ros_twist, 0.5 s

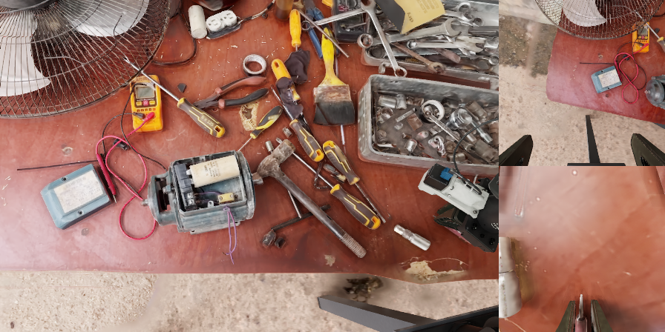R 204 -350 17, 13 16 -98, 71 -70 -2, 15. L 272 358 306, 44 1 -90, 1 -100 0, 92. Camera 191 70 573, 28 -15 -95, -18 -98 10

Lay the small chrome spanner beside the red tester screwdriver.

right_twist: {linear: {x: 0.002, y: -0.003, z: 0.039}, angular: {x: -0.05, y: -0.13, z: 0.00}}
right_gripper: {position: 0.016}
left_twist: {linear: {x: 0.000, y: 0.000, z: 0.000}, angular: {x: 0.00, y: 0.00, z: 0.00}}
left_gripper: {position: 0.092}
